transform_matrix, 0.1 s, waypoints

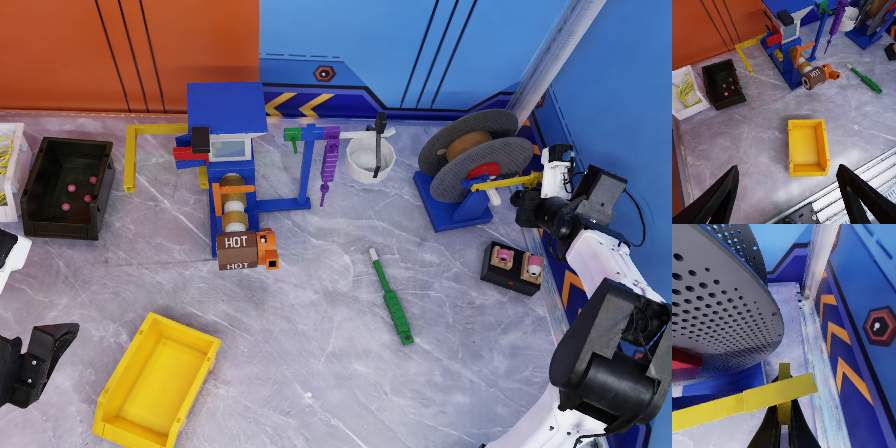R 489 -510 114, 78 -6 -63, -8 -100 0, 7. L 197 220 340, 62 -29 -73, -43 -90 0, 86. Camera 6 2 847, 50 -16 -85, -9 -99 14
right matrix: 0.626 -0.077 0.776 0.489 -0.048 -0.997 -0.060 -0.510 0.778 0.000 -0.628 0.114; gripper: 0.007
left matrix: 0.661 -0.425 0.618 0.197 -0.308 -0.905 -0.294 0.220 0.684 0.004 -0.729 0.340; gripper: 0.086

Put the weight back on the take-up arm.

right matrix: 0.625 -0.073 0.777 0.488 -0.057 -0.997 -0.048 -0.510 0.779 -0.015 -0.627 0.113; gripper: 0.000
left matrix: 0.661 -0.424 0.620 0.197 -0.307 -0.906 -0.292 0.219 0.685 0.003 -0.728 0.341
